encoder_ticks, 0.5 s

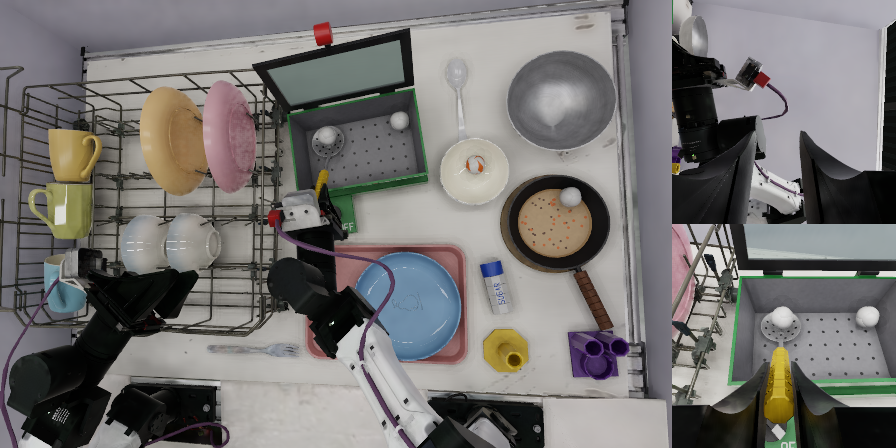R joints 46 101 54 30 38 8, 403 -38 163, 97 11 -23, 12 -99 3, 16. L joints -22 46 33 15 15 -98, 269 112 339, 80 -60 2, 7 12 99, 33. Camera 288 -206 876, 8 19 -98, 0 -98 -19
2568,3193,2659,2392,2482,2143,16,1798,2576,2424,2215,2220,929,33

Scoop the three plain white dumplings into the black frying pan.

2594,3046,2645,2324,2507,2121,0,1798,2576,2424,2215,2220,929,33
